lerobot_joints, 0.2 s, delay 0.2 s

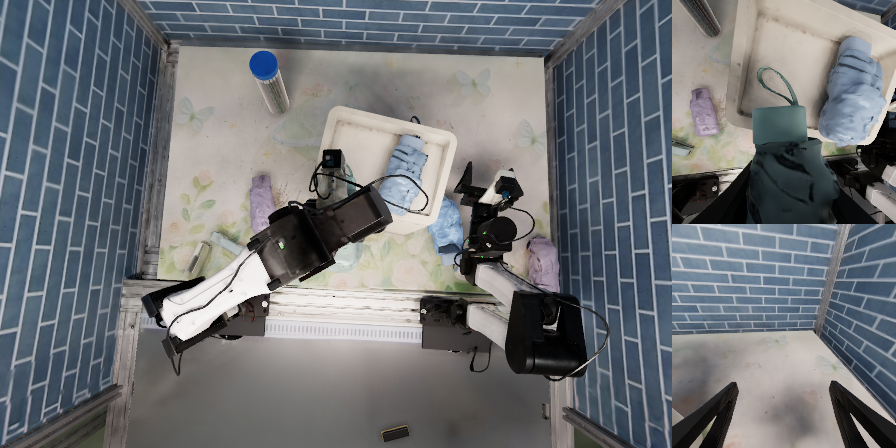R joints -1 84 11 69 8 -2, 360 -334 147, 98 -15 -9, -15 -99 5, 92. L joints -59 101 124 -91 -14 -58, 221 18 318, 40 -18 -90, 0 -98 20, 52. Camera 124 24 926, 11 1 -99, 5 -100 -1
{"right_j1.pos": -0.6, "right_j2.pos": 84.1, "right_j3.pos": 10.8, "right_j4.pos": 68.7, "right_j5.pos": 7.6, "right_j6.pos": -2.4, "right_grip.pos": 100, "left_j1.pos": -59.4, "left_j2.pos": 100.5, "left_j3.pos": 123.6, "left_j4.pos": -90.8, "left_j5.pos": -14.0, "left_j6.pos": -58.4, "left_grip.pos": 57}

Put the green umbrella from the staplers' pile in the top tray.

{"right_j1.pos": -0.6, "right_j2.pos": 84.1, "right_j3.pos": 10.8, "right_j4.pos": 68.7, "right_j5.pos": 7.6, "right_j6.pos": -2.4, "right_grip.pos": 100, "left_j1.pos": -52.6, "left_j2.pos": 110.4, "left_j3.pos": 137.8, "left_j4.pos": -87.6, "left_j5.pos": -8.5, "left_j6.pos": -45.5, "left_grip.pos": 13}
